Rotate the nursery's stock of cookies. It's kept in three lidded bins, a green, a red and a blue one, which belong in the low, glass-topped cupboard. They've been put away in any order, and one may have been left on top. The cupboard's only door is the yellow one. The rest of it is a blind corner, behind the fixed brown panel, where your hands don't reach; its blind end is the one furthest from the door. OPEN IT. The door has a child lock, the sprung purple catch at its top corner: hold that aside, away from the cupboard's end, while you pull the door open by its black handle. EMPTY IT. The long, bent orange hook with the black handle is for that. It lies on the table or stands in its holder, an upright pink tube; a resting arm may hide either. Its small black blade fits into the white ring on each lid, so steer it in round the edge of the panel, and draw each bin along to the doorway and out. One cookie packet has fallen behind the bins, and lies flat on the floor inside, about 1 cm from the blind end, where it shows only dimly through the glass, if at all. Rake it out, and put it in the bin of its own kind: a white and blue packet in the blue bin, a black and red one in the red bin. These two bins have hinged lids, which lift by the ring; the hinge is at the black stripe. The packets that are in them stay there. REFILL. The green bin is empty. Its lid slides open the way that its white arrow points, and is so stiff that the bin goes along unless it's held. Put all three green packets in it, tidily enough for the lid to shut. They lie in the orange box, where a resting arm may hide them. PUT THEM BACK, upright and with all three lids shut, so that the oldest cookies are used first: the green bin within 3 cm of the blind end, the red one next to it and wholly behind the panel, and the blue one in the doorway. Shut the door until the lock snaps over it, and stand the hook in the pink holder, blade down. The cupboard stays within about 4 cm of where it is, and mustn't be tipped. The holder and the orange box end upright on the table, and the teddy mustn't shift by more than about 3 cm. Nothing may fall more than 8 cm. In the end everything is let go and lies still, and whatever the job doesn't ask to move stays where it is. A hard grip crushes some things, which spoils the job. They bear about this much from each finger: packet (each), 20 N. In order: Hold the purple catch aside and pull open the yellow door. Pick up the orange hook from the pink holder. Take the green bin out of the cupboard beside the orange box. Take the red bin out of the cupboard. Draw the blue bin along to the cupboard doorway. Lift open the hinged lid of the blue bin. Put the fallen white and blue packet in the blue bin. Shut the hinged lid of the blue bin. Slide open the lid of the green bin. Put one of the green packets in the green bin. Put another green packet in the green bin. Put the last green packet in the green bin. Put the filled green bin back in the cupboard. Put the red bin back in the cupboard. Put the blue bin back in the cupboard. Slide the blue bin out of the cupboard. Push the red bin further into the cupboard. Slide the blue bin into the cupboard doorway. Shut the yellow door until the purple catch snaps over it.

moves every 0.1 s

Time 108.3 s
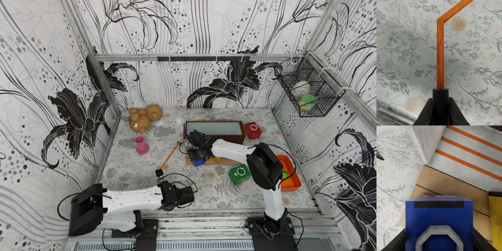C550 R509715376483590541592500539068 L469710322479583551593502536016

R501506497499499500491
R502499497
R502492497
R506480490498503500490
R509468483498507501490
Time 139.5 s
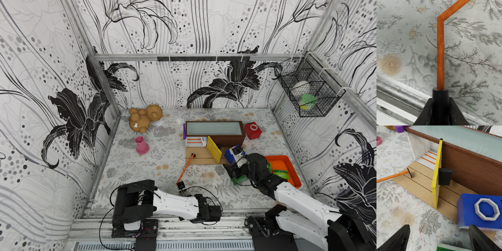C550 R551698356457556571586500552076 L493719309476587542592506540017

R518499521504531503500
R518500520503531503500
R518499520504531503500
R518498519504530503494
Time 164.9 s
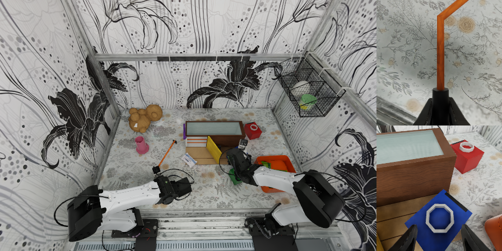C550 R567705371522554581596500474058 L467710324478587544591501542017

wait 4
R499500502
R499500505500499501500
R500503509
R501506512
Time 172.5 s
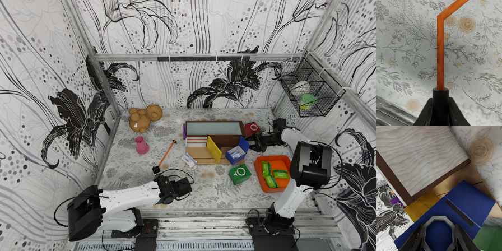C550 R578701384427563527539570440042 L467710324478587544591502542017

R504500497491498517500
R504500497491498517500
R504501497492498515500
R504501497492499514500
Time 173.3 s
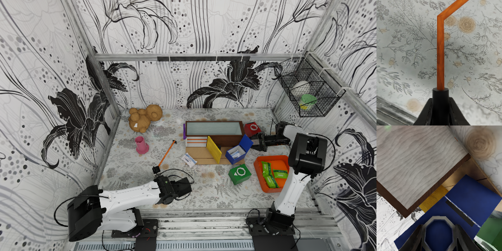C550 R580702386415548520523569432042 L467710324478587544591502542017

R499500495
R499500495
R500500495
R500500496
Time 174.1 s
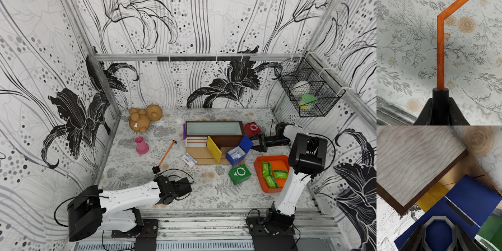C550 R580702384414548518524569431042 L467710324478587544591502542017

hold
hold
R500500500500500501514
hold
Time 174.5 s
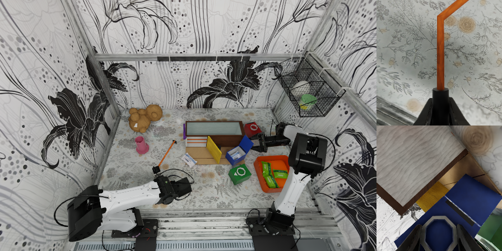C550 R580702384414547518523568431050 L467710324478587544591502542017

hold
R500500501501500500492
R500500501501500499495
R500500501501500499494
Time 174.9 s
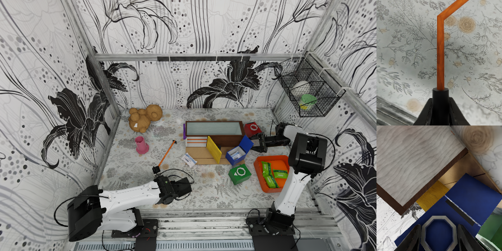C550 R580702384414547518523568430048 L467710324478587544591502542017

hold
hold
hold
hold
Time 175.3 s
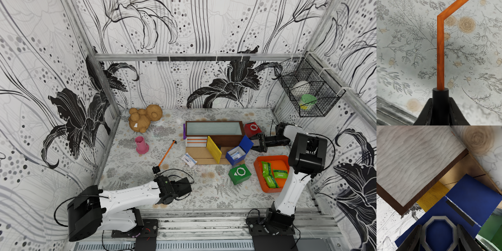C550 R580702384414547518523569431046 L467710324478587544591502542017

hold
R500500500500500500510
R500500499500500500510
R500500499500500500506
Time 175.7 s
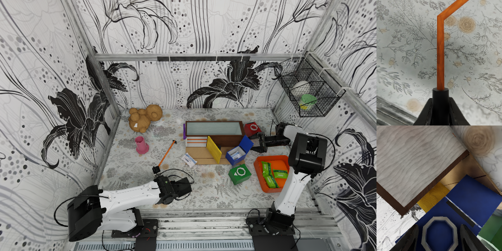C550 R580702385414547519523569431055 L467710324478587544591502542017

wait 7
R502499497499499500500
R505498495
R513494491498498500500
R521491489498497500500
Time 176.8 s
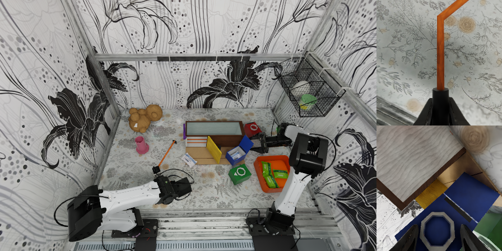C550 R582701383414547518523569431056 L467710324478587544591502542017

R527487482
R529487473498497499500
R519492473497497500500
R506487476500495496500
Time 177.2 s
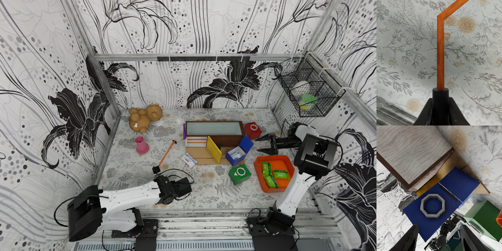C550 R592698378414547520522569431056 L467710324478587544591502542017

R495481480504493493500
R479473482509490488500
R466468483513488485500
R457472486515486483500
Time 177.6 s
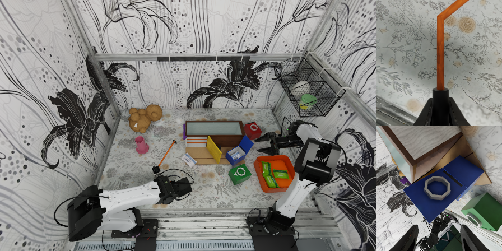C550 R586689373417554517536573442056 L467710324478587544591502542017

R458479490515486483500
R474490496510492487500
R476496499511493487500
R472499500513492486500
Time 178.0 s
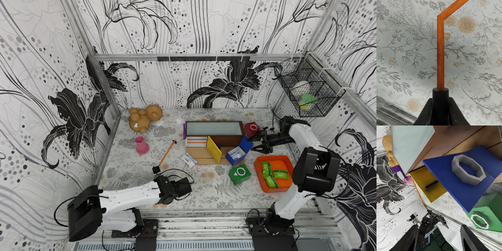C550 R576685371422561515550575456056 L467710324478587544591502542017

R464498500516490484500
R460496503519489483500
R463497506520490482500
R466500509520492482500
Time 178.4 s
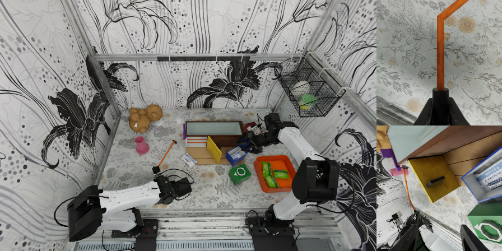C550 R562684368429569514566572476056 L467710324478587544591502542017

R467501510521492482500
R467500511521492483500
R468498513522492483500
R467495514523492483500
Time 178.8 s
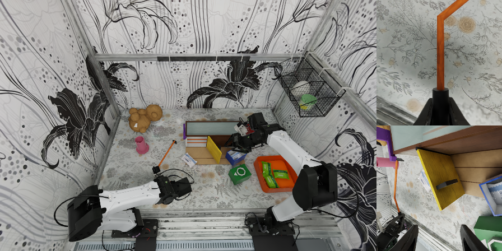C550 R547685367440578517579561501056 L467710324478587544591502542017

R467494514523492483500
R467492515523492483500
R465491518524492484500
R463489521525491484500
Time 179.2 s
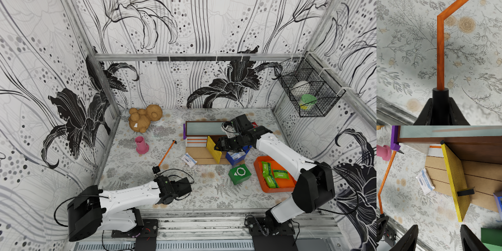C550 R535686366450583524586545522056 L467710324478587544591502542017

R460495524525490485500
R459502525523490485500
R470503523519493489500
R470505522518493491500
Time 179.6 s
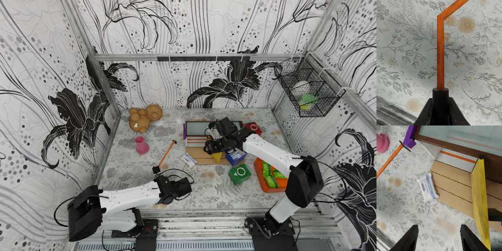C550 R524689368458585530587529539056 L467710324478587544591502542017

R468507521518493492500
R462510520518492492500
R460516518516491492500
R462518518515492493500
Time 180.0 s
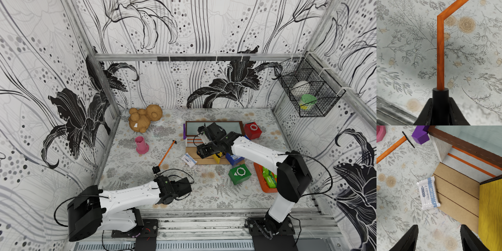C550 R514697368463586534585517551056 L467710324478587544591502542017

R463518517514492494500
R469511516512494496500
R473508515511495498500
R476506514510496499500
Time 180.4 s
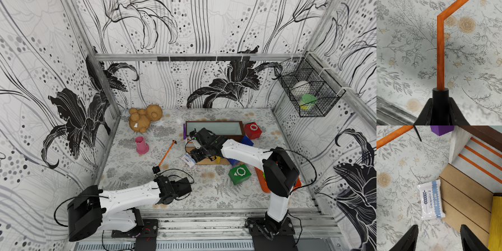C550 R508705369466587535581509558056 L467710324478587544591502542017

R477506513509497499500
R478507511508497499500
R480505510508498499500
R482502511508498500500
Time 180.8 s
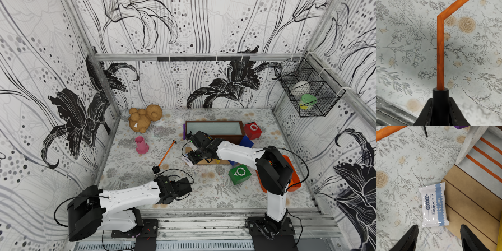C550 R504709369467587536579505561056 L467710324478587544591502542017

R483501511507499500500
R484501511507499500500
R484501510506499500500
R484501509506499500500
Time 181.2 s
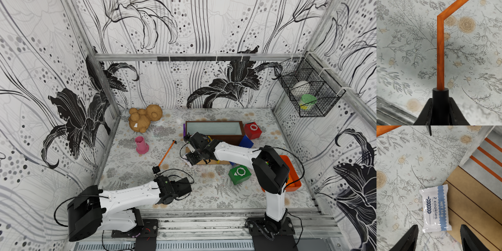C550 R502711369468587536578503563056 L467710324478587544591502542017

R485500509506499501500
R487498509506499501500
R489496509506500501500
R490496509505500501500
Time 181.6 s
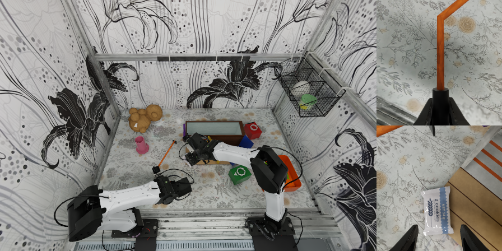C550 R502712369467587537577502563056 L467710324478587544591502542017

R490496509505500501500
R490496509505500501500
R491496507505500501500
R494497505503500501500
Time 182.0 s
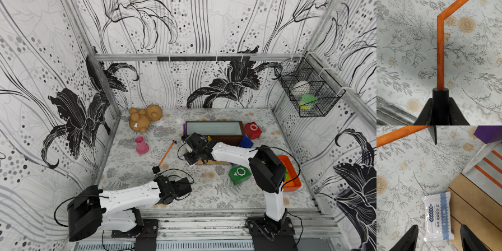C550 R499712371467586539577501564056 L467710324478587544591502542017

R497498503
R499499502
hold
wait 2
R498504501501498501500
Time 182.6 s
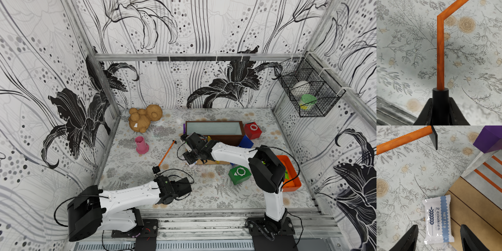C550 R499711371466585541577500564056 L467710324478587544591502542017

R495508501502496502500
R495519500501493502500
R498531498500492501500
R502537495498494499500
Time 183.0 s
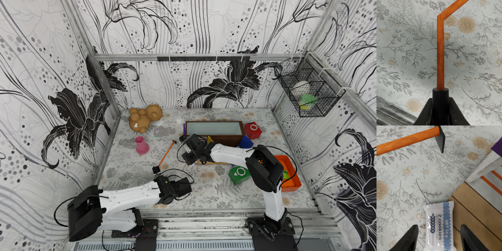C550 R497715372463583541574499568056 L467710324478587544591502542017

R504535494497497498500
R504524495
R504516495
R504511495
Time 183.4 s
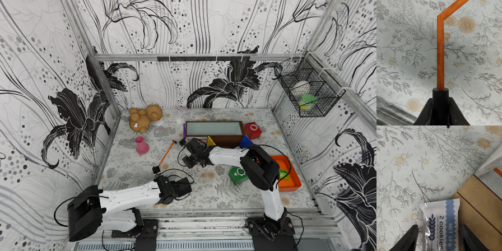C550 R497722371464584540573499569056 L467710324478587544591502542017

R504509496
R504507496497499499495
R505508496497500499495
R505508495497499499495
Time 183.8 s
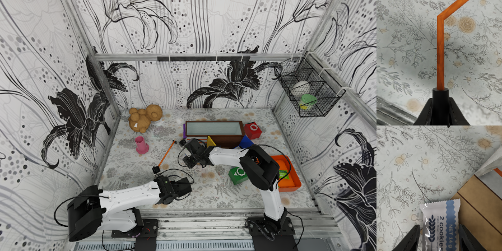C550 R497722372463584540572499569051 L467710324478587544591502542017

R504507495497499499495
R505507495497500499495
R505506496498500499495
R504505497498500499495
